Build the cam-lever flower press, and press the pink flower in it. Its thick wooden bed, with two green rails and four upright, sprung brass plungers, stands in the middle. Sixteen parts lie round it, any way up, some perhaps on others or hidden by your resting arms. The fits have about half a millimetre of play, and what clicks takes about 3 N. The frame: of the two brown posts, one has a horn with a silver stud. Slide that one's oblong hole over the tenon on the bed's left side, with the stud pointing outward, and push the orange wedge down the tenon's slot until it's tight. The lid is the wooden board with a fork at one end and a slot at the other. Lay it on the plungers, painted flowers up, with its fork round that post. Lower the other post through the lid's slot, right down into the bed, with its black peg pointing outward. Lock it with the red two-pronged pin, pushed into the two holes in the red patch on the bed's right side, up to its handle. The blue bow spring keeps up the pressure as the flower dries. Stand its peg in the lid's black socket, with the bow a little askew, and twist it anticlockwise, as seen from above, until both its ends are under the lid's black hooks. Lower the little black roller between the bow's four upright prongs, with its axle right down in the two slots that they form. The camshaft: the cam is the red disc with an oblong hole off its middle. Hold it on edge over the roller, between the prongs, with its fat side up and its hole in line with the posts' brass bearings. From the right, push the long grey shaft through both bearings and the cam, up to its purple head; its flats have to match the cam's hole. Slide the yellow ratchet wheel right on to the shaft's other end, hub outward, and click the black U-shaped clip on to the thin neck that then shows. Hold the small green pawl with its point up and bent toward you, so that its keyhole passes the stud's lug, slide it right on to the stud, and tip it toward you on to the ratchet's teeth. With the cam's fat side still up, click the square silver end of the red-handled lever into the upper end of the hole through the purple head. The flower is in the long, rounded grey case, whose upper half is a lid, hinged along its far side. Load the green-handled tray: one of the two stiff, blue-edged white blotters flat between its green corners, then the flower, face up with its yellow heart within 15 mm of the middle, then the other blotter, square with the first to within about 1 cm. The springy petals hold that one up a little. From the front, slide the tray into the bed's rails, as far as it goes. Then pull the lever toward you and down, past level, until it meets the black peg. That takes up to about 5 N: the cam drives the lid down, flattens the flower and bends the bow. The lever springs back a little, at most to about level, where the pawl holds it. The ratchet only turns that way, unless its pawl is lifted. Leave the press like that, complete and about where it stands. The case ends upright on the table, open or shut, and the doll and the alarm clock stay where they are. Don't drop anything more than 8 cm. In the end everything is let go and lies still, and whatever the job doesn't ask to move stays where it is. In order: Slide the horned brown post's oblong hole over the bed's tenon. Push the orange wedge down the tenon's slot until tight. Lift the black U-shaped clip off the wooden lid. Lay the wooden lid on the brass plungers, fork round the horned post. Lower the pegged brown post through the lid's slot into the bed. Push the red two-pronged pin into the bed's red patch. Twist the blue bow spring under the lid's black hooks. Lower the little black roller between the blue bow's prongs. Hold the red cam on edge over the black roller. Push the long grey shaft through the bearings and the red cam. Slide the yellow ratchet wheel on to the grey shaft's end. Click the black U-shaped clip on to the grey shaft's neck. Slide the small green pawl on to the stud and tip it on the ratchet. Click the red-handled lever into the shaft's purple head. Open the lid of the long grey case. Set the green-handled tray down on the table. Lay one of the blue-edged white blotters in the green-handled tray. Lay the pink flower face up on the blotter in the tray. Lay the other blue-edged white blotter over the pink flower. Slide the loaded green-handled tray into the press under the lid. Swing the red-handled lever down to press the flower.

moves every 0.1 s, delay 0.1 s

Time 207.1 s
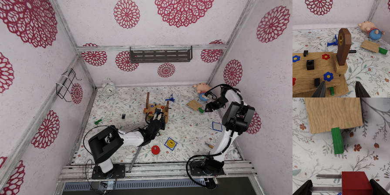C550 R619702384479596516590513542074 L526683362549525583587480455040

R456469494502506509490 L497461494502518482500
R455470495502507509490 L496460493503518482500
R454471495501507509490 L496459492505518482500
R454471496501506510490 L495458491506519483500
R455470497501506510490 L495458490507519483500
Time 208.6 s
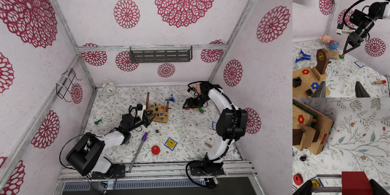C550 R569685378452587512586544527074 L511665355588497548544466417040

R471467500502504508490 L490471475512516494500
R471467498501503508490 L492475476511513495500
R468466496500503508490 L492479476510512496500
R460463494500502509490 L488480477510511496500
R468467495501501508490 L490479483509509496500
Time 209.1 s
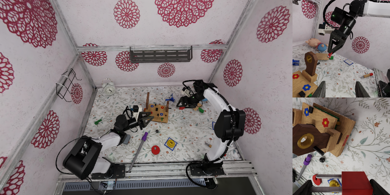C550 R556679376445583509582553522074 L507662349594491534531472409040

R470466493500502508490 L495481487508506497500
R469464491500503509490 L498483490506505497500
R463462488499502510490 L498484492505503497500
R470465491501501508490 L497484493505502497500
R470465490500501508490 L497484494505502497500
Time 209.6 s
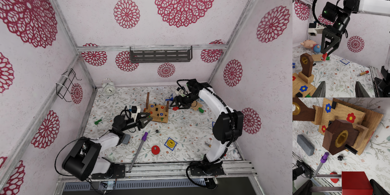C550 R543673371438578503578561517074 L507660346595489529526475407040

R470465488499501508490 L497487496504501497500
R465462483497501509490 L498492498
R472465486499500508490 L499497500
R473464485499500509490
R473464483498500509490
